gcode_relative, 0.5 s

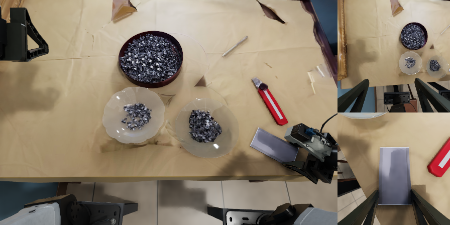R 181 -317 14, 26 47 -84, 87 -49 -1, 66. L 271 264 308, 46 -3 -89, -1 -100 3, 92. Camera 59 1 549, 40 3 -92, 4 -100 -2

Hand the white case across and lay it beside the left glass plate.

T1 G91 G1 X3.7 Y16.0 Z54.9 A-0.6 B-0.7 C-1.0 S60.3
T2 G91 G1 X15.2 Y-32.5 Z-23.1 A-2.5 B8.0 C7.6 S92.2
